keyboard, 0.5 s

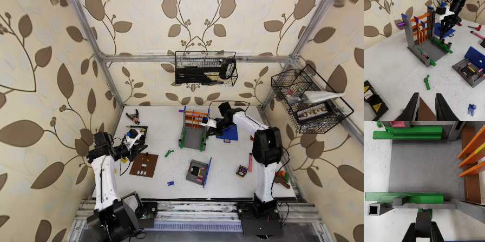R 170 796 545, -54 84 7, 18 4 98, 15. L -193 648 375, 71 44 56, 62 0 -78, 22. Camera 889, -1 78 63, 100 1 0

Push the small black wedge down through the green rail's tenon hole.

R> d2 f12 s3 k1 l1 x15
